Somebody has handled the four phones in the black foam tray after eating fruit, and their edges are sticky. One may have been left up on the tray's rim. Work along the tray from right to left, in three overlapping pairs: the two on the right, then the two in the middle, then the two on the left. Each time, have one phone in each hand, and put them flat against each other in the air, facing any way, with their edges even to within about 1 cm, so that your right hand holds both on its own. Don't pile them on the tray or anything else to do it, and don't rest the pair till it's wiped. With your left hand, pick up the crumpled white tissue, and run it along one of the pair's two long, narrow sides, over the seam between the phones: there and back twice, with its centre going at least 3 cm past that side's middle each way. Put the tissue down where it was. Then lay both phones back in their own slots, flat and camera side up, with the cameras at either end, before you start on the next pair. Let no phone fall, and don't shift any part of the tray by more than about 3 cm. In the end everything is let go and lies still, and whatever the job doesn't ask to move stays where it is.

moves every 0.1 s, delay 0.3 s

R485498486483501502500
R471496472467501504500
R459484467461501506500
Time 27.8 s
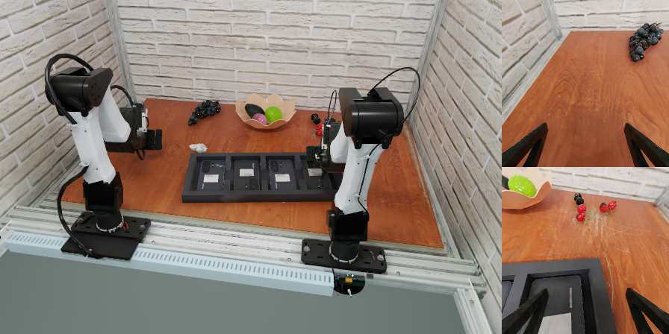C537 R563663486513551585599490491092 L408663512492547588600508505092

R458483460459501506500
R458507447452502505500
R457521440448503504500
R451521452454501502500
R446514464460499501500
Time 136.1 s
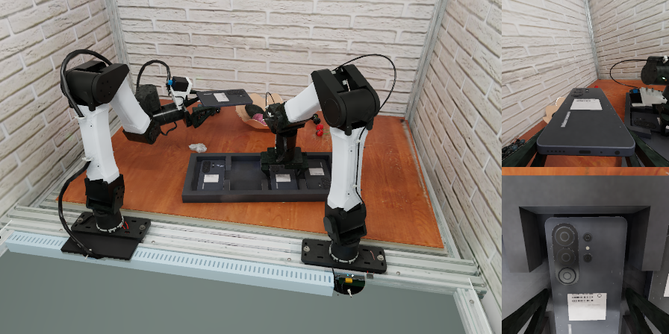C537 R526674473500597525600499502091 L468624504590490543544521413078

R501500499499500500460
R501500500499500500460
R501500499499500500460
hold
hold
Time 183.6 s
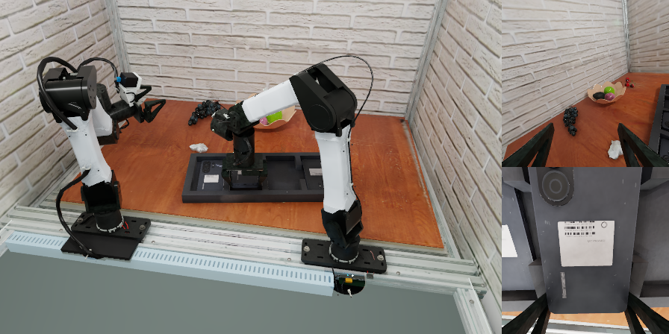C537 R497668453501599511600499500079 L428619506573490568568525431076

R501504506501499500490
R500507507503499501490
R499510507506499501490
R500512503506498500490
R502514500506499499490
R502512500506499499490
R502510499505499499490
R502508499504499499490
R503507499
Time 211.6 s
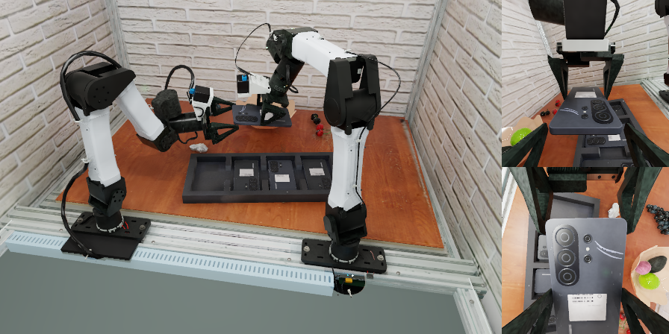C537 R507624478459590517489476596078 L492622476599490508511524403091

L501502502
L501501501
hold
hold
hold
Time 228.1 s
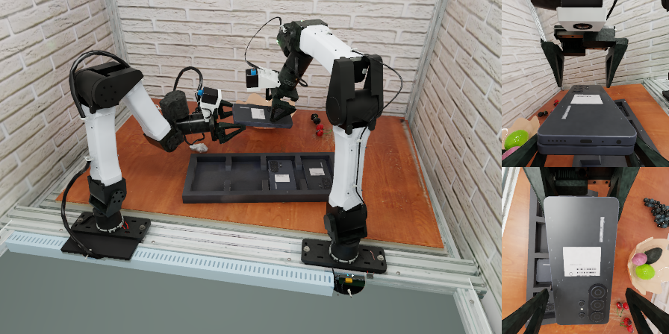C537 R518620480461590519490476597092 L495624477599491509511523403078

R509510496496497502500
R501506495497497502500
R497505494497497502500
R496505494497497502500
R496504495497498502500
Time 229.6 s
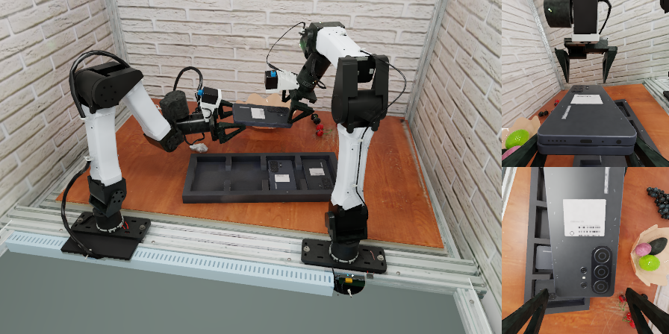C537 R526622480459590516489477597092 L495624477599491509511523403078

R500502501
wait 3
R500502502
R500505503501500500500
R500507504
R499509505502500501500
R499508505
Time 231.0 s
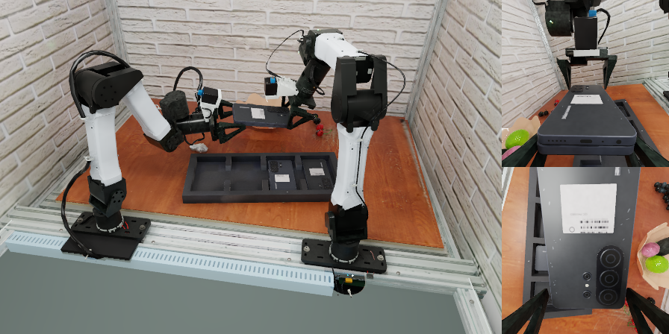C537 R526628481460590514489480597092 L495624477599491509511523403078

R499498503
R499495502
R500495502
R500495501
R499495501
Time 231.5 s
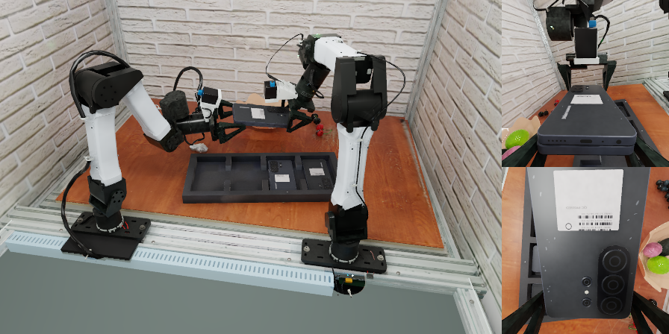C537 R526630481460590515489479597092 L495624477599491509511523403078

R499495501
R499495500
R500495500
R500496499
R500497500
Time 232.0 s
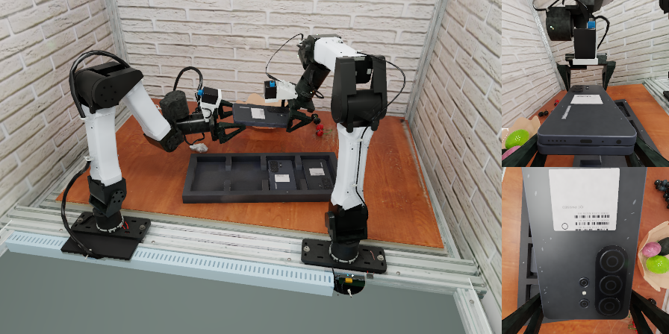C537 R526630482460590516490478597092 L495624477599491509511523403078

hold
hold
hold
R500500500499500500485
R500501500499500500485
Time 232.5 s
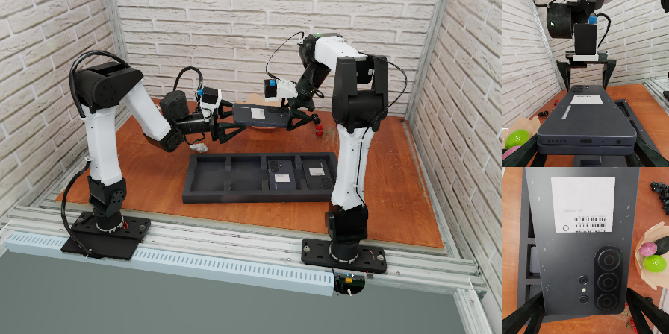C537 R526629482459590517490477597092 L495624477599491509511523403078

R500500500499500500491
hold
hold
hold
hold
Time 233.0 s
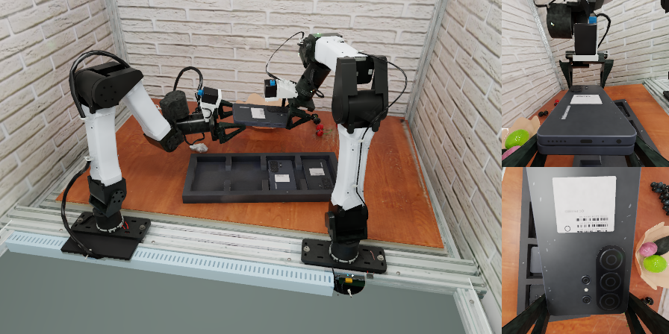C537 R526629482459590517490477597079 L495624477599491509511523403078

hold
hold
hold
hold
hold
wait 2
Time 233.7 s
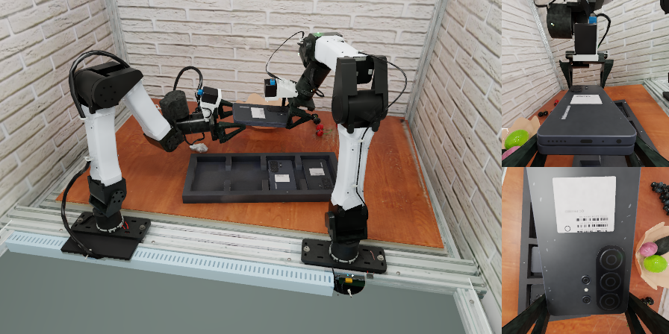C537 R526629481459590517490478597079 L495624477599490509511522403078

hold
hold
hold
R500501501500500500460
R500501500500500500460
R500501500500500500460
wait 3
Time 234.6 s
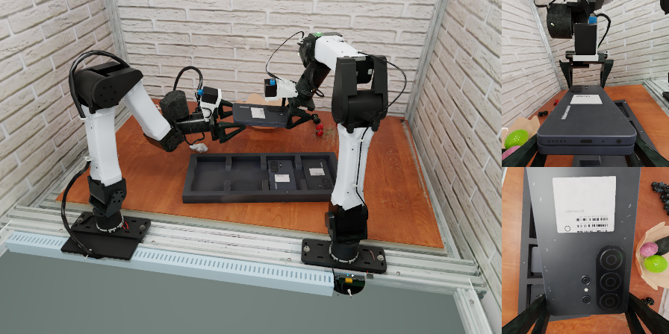C537 R526629482459590516490478597079 L495624477599490509511522403078

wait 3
R500501500500500500514
hold
hold
R500501500500500500491
R500501500500500500491
R500501500500500500494
hold
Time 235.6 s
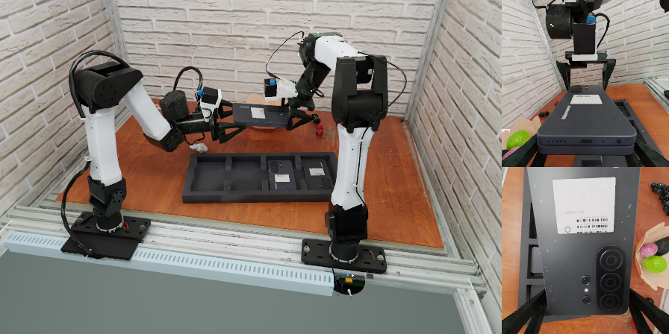C537 R526629482459590516490478597088 L495624477599490509511524404078

hold
hold
hold
hold
hold
hold
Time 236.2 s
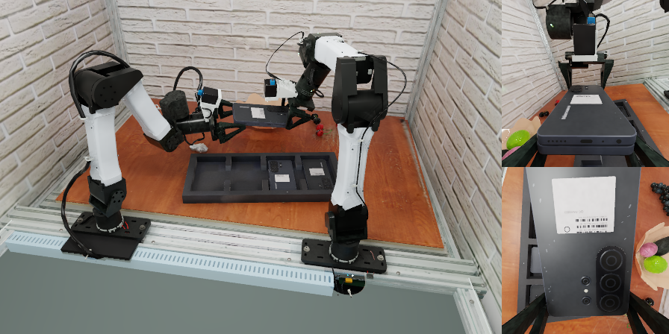C537 R526629482459590516490478597082 L495624477599490509511523403078

R501500500500500500460
R501500500500500500460
R500500500500500500460
R500500500500500500460
R500500500500500500460
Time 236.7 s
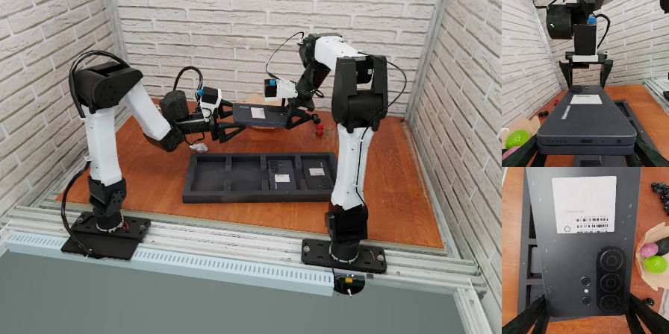C537 R526629482459590516490478597079 L495624477599490509511523403078

hold
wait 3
L500500500500500500514
L500500500500500500514
L500500500500500500513
R499495501 L500509501496500503500
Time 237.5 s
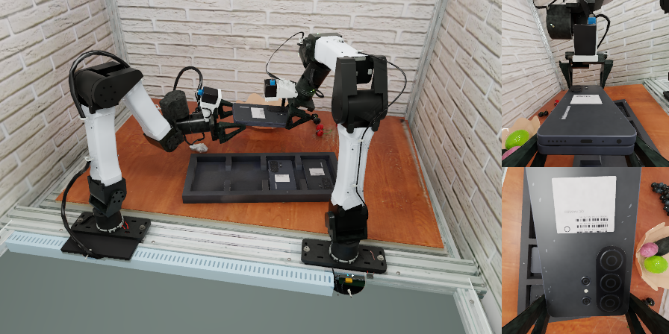C537 R526629482459590516490478597079 L495624477599490509511523403078

R497491501503499502490 L501514502494500504500
R497490501503499502490 L501514502493500505500
R497491501503499502490 L497514500494501504500
R497491501503499502490 L493513498495501504500
R497491501503499502490 L481512495497502503500
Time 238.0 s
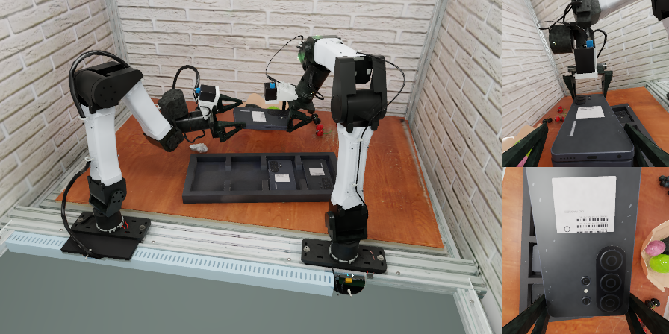C537 R527631481461591514490480598079 L495620477599486509512527405091

R497491501503500502490 L470512493497502503500
R498491501503500502490 L455511501498498502500
R498491501503500502490 L448507507499495501500
R496492509507499502490 L448518526494489505500
R494494517510499502490 L453529540489485509500
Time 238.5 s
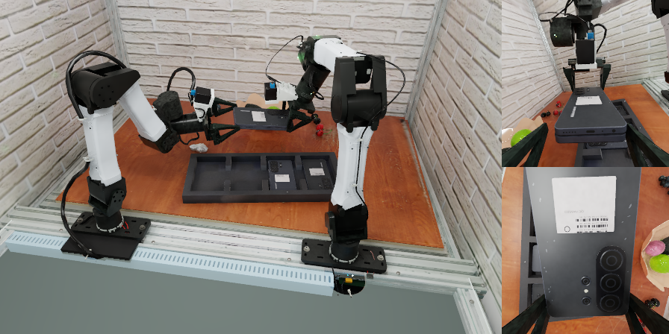C537 R527631481461591514490480597079 L487623477599489510512524404091

R488500535521498503490 L469542553485484515500
R483506550530497503490 L483551562483483520500
R476514552536496503490 L491556566482485527500
R471516553539495503490 L490568566479484533500
R471510548542496503490 L479579553473487541500
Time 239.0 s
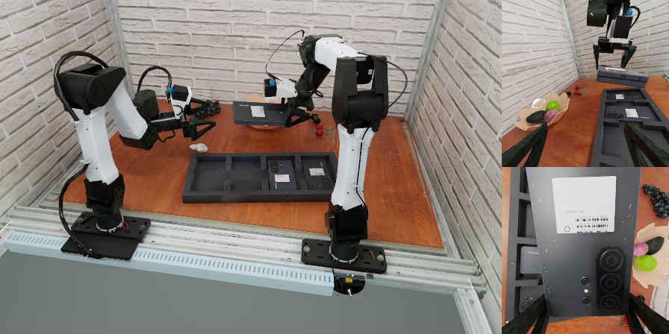C537 R525630488458586528490465593079 L471628495595498530529520407091

R473500546545498504490 L472586539469490547500
R476487538549499506490 L462583512465497550500
R478475533551500507490 L455578490462503552500
R481464521552502509490 L454565474462507546500
R483455513553503511490 L455553465464509540500
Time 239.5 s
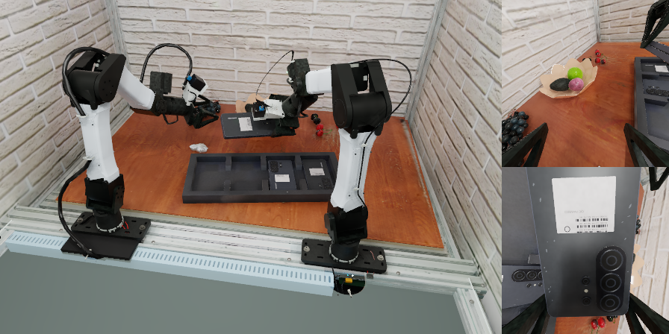C537 R514643496450570550483435574079 L467642521581541542538518409091

R489463503544503510490 L465552466471508528500
R494473497535504508490 L476554469479505518500
R500473503526506506490 L485546474484504510500
R503470510521507505490 L490533480488502506500
R505465516518508506490 L492523483491502504500
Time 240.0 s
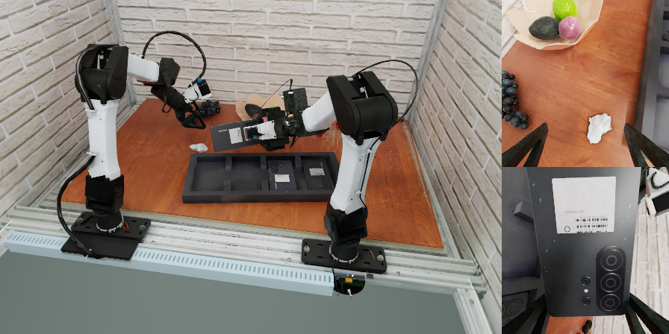C537 R506646491441544568485412544079 L456654520558578523529506404091

R506467516516509505490 L493519484492501503500
R507473514514509505490 L494519484491501503500
R507476513513509504490 L494519484491501503500
R506479512511508504490 L494517486492501502500
R504481510509506504490 L496513489494501502500
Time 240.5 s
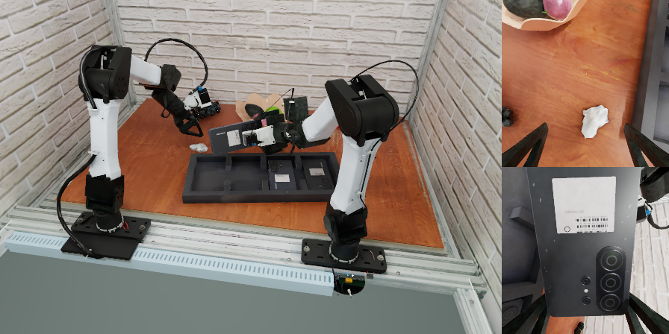C537 R505643491440537571486408536079 L455658519556581519527504404091

R502481508508504504490 L497507493497500501500
R500483506507502504490 L500501498
R499487504506501503490
R499490503505500502490 L501497502
R499494501503500501490 L501497502
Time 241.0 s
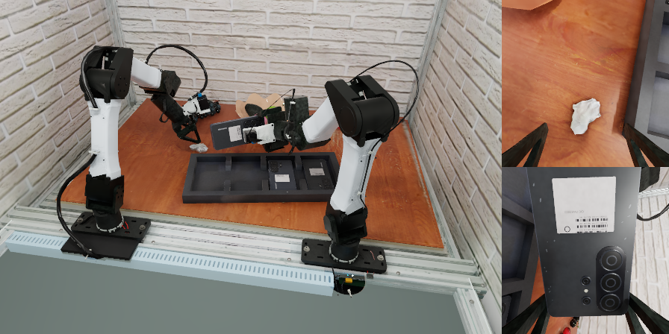C537 R507641493444532577489406532079 L454663515554583513527498404091

R499497501 L501497502
L501497502
L501497502
L501497502
L501497502
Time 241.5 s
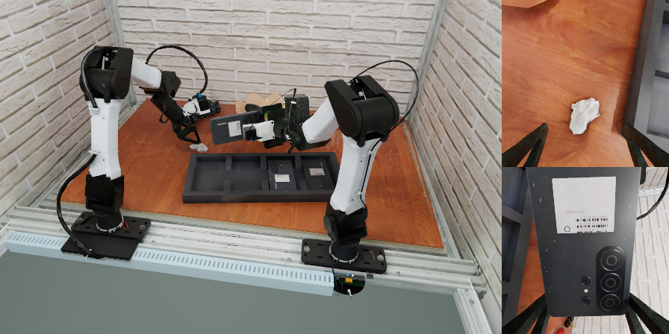C537 R507638494444528578491404527079 L454663515554583513527498404091

L501498502
L501498501
L501498501
L501498501
L501498501
L500498501
hold
L505507504501500499486
L511516507502500499486
L511523505501500499492
L509531500
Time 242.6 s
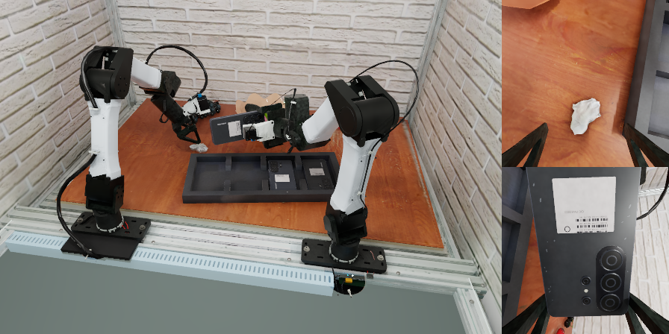C537 R507638494444528578491404527079 L454663515554583514527499404085

L505533496496500501500
L502530496496500501500
L501526497497500501500
L501527495497500501500
L501523495497500501500
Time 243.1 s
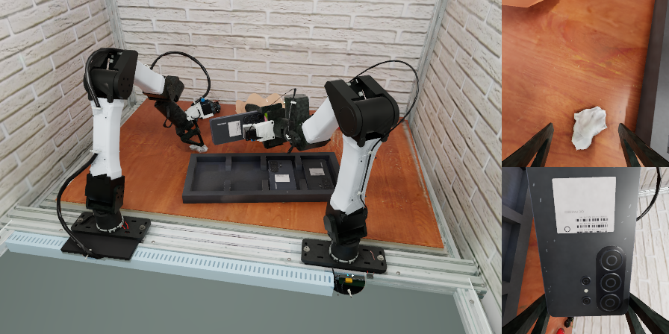C537 R507638494444528578491404527079 L456669517555582516527501404077

L501518495497500501500
L501514496497500500500
L501512495497500500500
L501512494496500500500
L501513494496500500500
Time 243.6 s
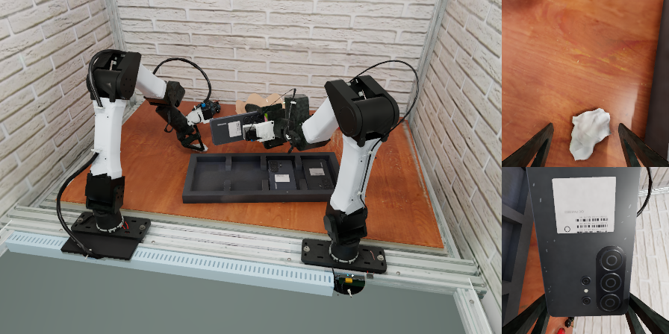C537 R507638494444528578491404528079 L456672518555582516527501404077

L501512494496500500500
L501508495
L501502497
hold
hold
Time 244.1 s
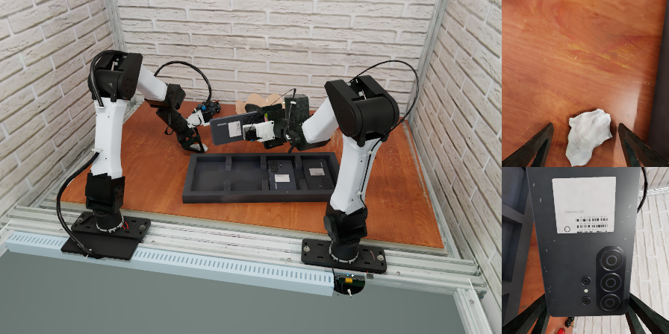C537 R507638494444528578491404528079 L456675516554583514527499404077

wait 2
L501500499499500500460
L501500499499500500460
L501500499499500500460
L500500499500500500460
L500500500500500500460
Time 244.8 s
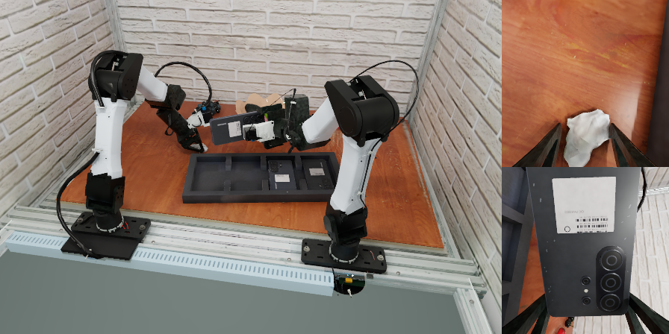C537 R507638494444528578491404528079 L456675516554583514527499404049

L499500500500500500460
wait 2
L499499499
L499497498499500500490
L499488495498500500490
L498480493496500500490
L501459491497496497490
L504439492498492493490
L507417489501489487490
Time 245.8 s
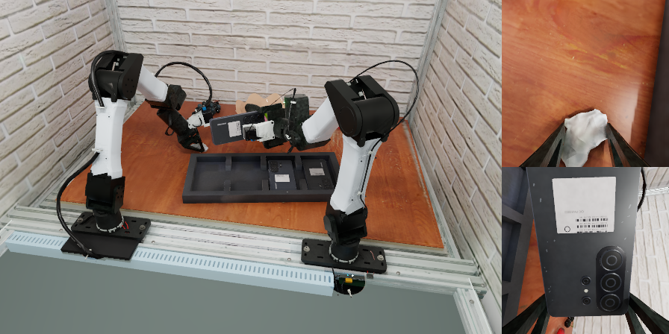C537 R507638494444528578491404528079 L456675515554583512527497404049

L510405484503488483490
L509408471501488481490
L507415462498488480490
L505423454496489480490
L505426451495490479490
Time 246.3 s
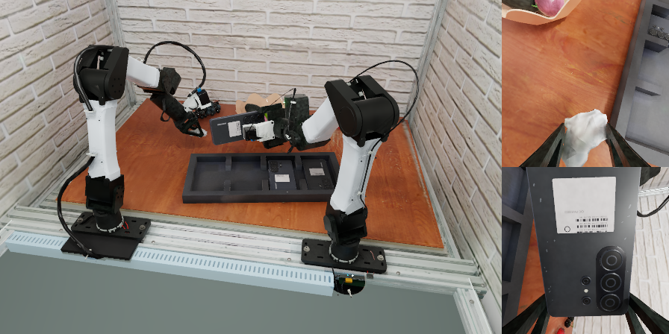C537 R507638494444528578491404528079 L458650510563576518537492408049

L504429447495491478490
L503432444495492478490
L509444458499494481490
L516454472503495485490
L532474494504497490490
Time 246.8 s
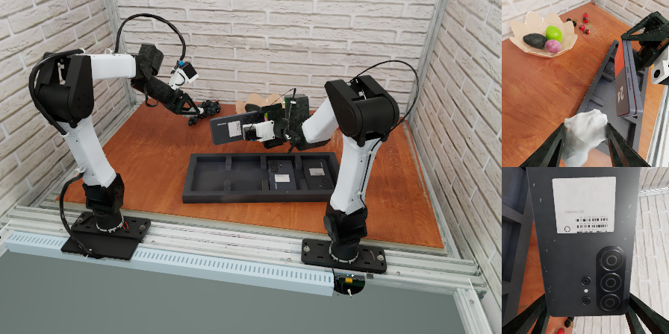C537 R507638494444528578491404528079 L458623490577559525546477414049

L542487509505498494490
L548497518504499497490
L549503522504500499490
L533496521506498498490
L517483520510496497490
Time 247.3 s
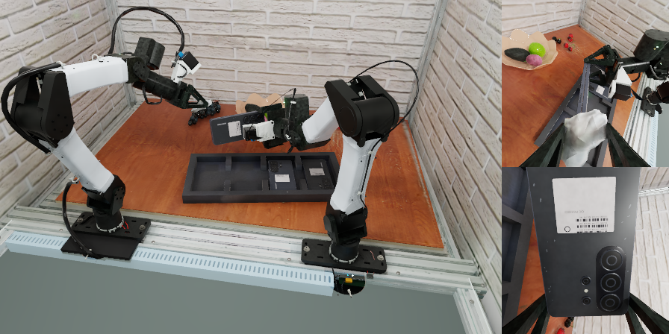C537 R507638494444528578491404528079 L471617481583552520541468414049

L506471518513496495490
R498498499 L504470516513497495490
R499498499 L504471514512497496490
R499498499 L504472514511497496490
R499498499 L503476511510498496490
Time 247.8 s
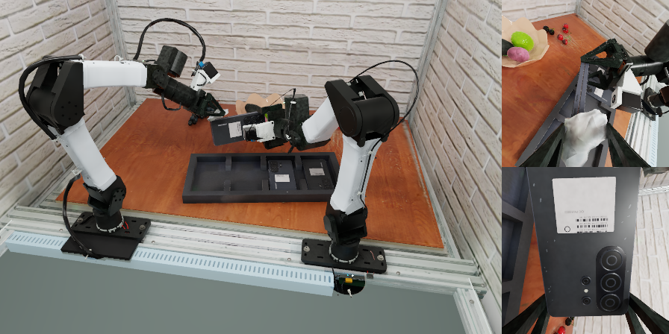C537 R507639494445529578490405528079 L479623482582555517541465416049

L501484507507499497490
L499492502504499499490
L499495501
L499498500
hold
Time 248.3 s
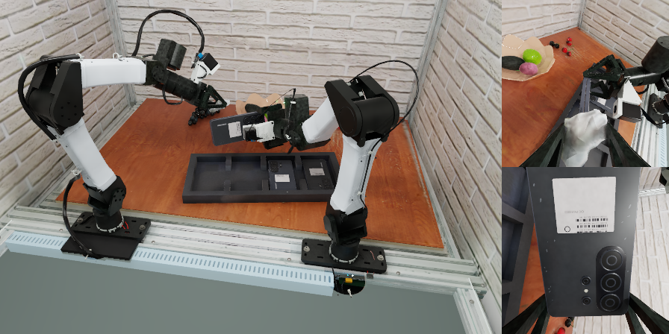C537 R507638494444528578490404528079 L480617486583550524542472414049

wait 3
L501503499
L501506498501500499490
L502509497
L501513496
L500516496
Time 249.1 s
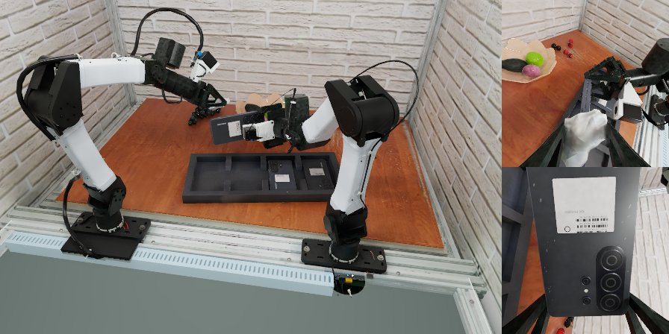C537 R507638494444528578491404528079 L480616486583549525542473413049

L500518496
L500519496
L500518496
L500518496
L500517496
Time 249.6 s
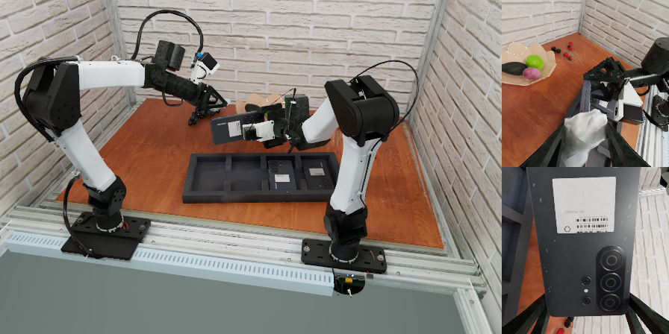C537 R507638494444528578491404528079 L480618486584547526541475413049

L500517496
L500518496497500501490
L499518496
L499518495
L499519495497500502490
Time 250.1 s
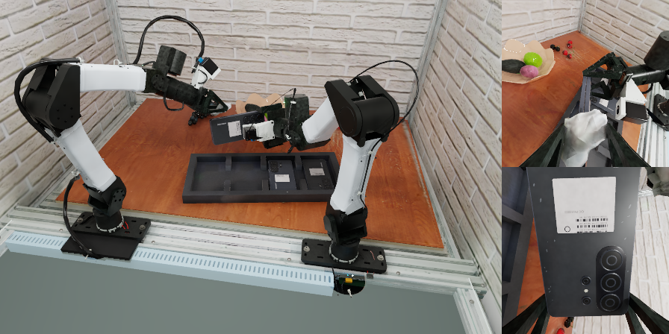C537 R507638494444528578491404528079 L481620485584547526541475413049

L500519494497500502490
L500519494497500502490
L499519494497500502490
L498518495497500502490
L500500500500500500490
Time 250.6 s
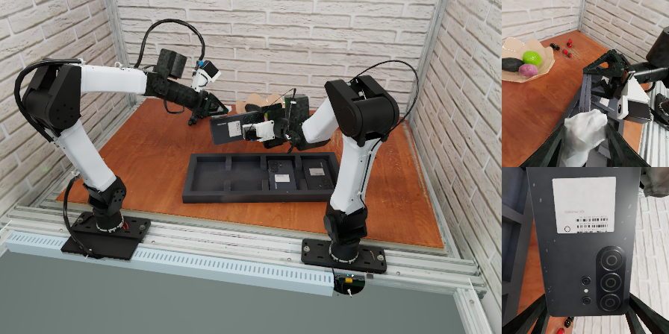C537 R507638494444528578491404528079 L481622485584547526541475412049

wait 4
L499504499498500501490
L498507497496500502490
L497507497496500502490
L498510497496500502490
L498512496496500502490
L498515496496500502490
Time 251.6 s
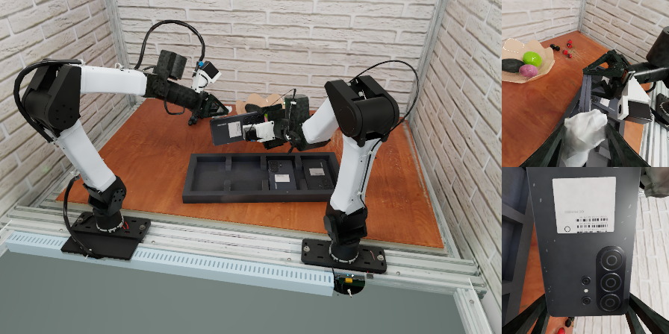C537 R507638494444528578491404528079 L481622484584547527541475412049

L498518495496500502490
L498519494496500502490
L498518495496500502490
L498518495496500502490
L498518495495500502490
L498518495495500502490
L498518495496500502490
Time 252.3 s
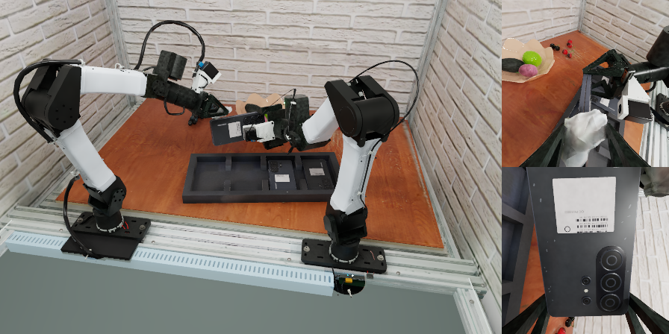C537 R507639494444528578491404528079 L481623484584547527541475412049

R500498501 L498516495496500503490
R499496501 L500500500500500500490
R499495502 L500500500
R499495502
R499495502
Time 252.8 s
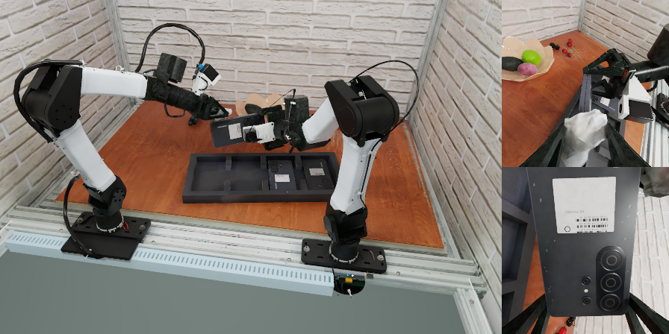C537 R507640493444530578489405529079 L481624484584547527541475412049

R499495502 L499500499498500501490
R499495502 L497500499496500503490
R499495502 L508500502496502503490
R500495502 L518500506496504502490
R500496502 L532501511497507502490
R499497501 L541503513498509501490
R497497500 L538503510499509501490
R496497499501497501490 L539503509499510501490
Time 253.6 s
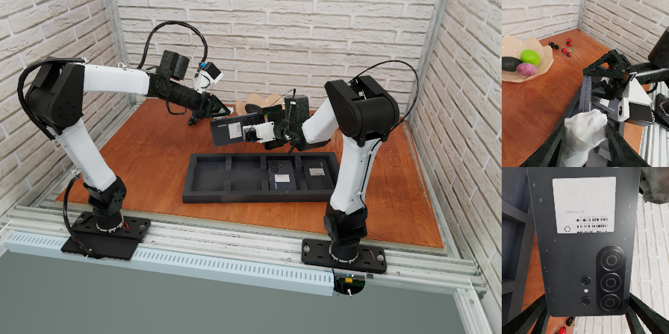C537 R508639494446530579490405529079 L485623486584548524540474412049

R495496499501497501490 L542503509499511500490
R495496499501497501490 L538503507499511500490
R496497499501497501490 L531503505499510500490
R496496499502497500490 L525503502499509501490
R497496500 L519503500499508501490
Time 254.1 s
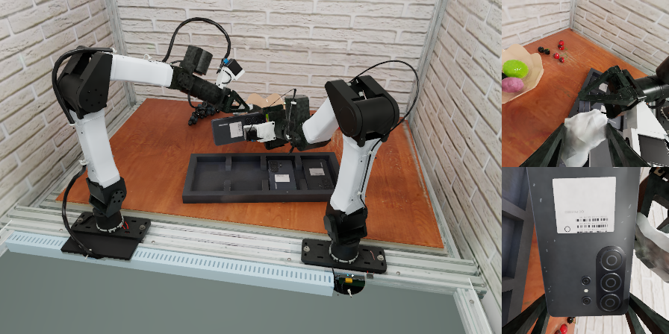C537 R508639494446530579491405530079 L500624493586549516532474409049

R499497501 L512504498499506501490
R500497502 L496505493499502500490
R499497501 L485505488499500500490
R499497501 L472505483499497500490
R502497503 L461504482498494501490
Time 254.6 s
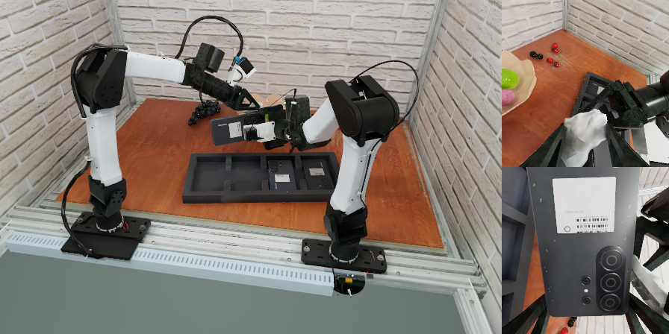C537 R507639494444529577492405530079 L504624494586549513529473408049

R509497507502506499490 L462505484497494502490
R514498511501509499490 L460506486496492502490
R515499511501509499490 L458507488496491503490
R512500509500507500490 L462509489496491503490
R509501506499506500490 L467508490496492503490
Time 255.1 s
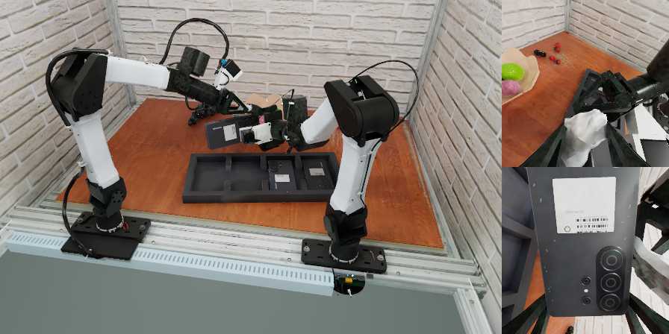C537 R503638491438528573489404527079 L493622487587546518532475408049

R504502502499503501490 L472509492495493503490
R500502499 L480510494495495503490
R499503498 L487511497495497503490
R498503498 L503510502495500504490
R498503498 L515509507495503504490
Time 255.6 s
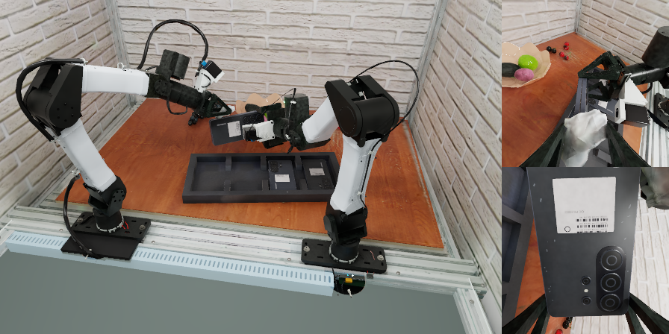C537 R507638494444527578490404527079 L482621484585545526539476411049

R498503498 L528509512495505504490
R496503496498498501490 L538508514496508503490
R490502493498495501490 L538507509497509502490
R486501491499493502490 L540506507497511501490
R486499491500493502490 L541505507497511501490
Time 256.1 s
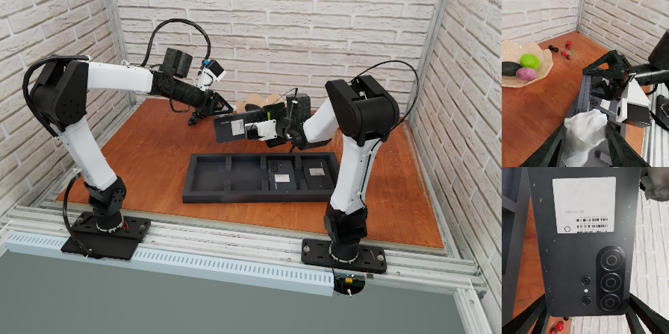C537 R511638496450528582491404527079 L487622488585548524539475411049

R487498492500493501490 L537505506498511501490
R491498494501494501490 L532505504498510501490
R496498497502496500490 L527505502498509501490
R499498499 L519505500498507501490
L512505498499506501490
